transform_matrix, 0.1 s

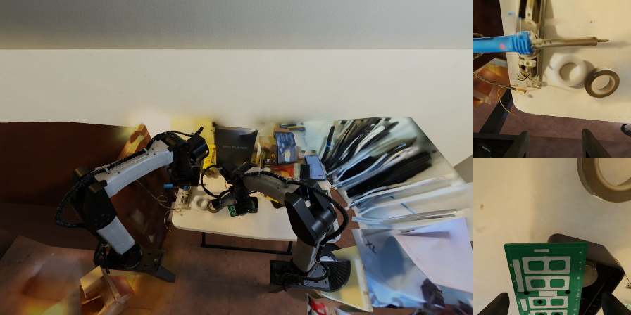R 228 -72 54, 1 2 -100, 93 37 2, 77. L 246 133 146, 0 0 -100, 10 -99 0, 45. Camera -126 -69 826, 62 3 -79, 8 -100 2
right matrix: -0.375 0.927 0.010 0.228 0.927 0.375 0.024 -0.072 0.018 0.018 -1.000 0.054; gripper: 0.077
left matrix: 0.995 0.101 -0.003 0.246 0.102 -0.995 0.004 0.133 -0.003 -0.004 -1.000 0.146; gripper: 0.045

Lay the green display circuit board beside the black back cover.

right matrix: -0.383 0.924 -0.003 0.224 0.924 0.383 0.007 -0.077 0.008 -0.001 -1.000 0.047
left matrix: 0.995 0.101 -0.004 0.246 0.101 -0.995 0.005 0.133 -0.003 -0.005 -1.000 0.146
